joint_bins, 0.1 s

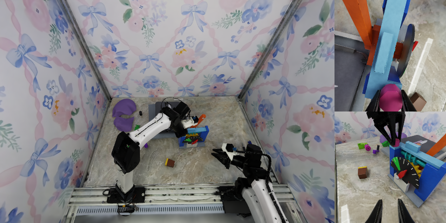R joints -8 28 12 -21 -63 -34, 179 -180 157, 49 83 -26, 86 -51 0, 23. L joints -43 107 97 -59 11 26, 296 -15 172, 11 -38 -92, -95 -32 2, 27. Camera -116 85 900, 62 -1 -78, -1 -100 0

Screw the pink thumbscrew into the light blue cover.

128 128 128 128 128 128 63 130 133 135 121 134 147 40
